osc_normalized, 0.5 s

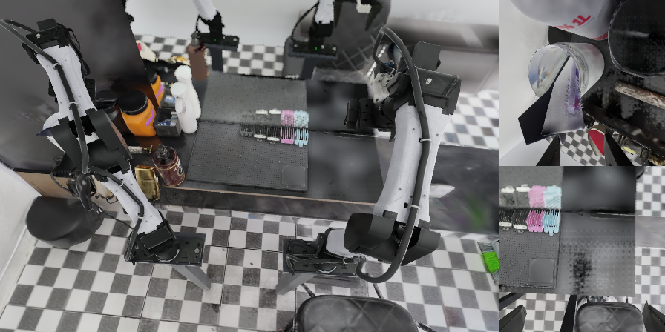R 276 -280 306, 46 -1 -89, 0 -100 1, 92. L 333 508 234, 7 43 -90, 31 -87 -39, 34. Camera -166 -7 831, 49 1 -87, 6 -100 2

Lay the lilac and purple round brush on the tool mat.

[0.000, 0.000, 0.000, 0.000, 0.000, 0.000, -1.00, 0.005, 0.127, -0.116, 0.015, 0.001, 0.020, 0.26]
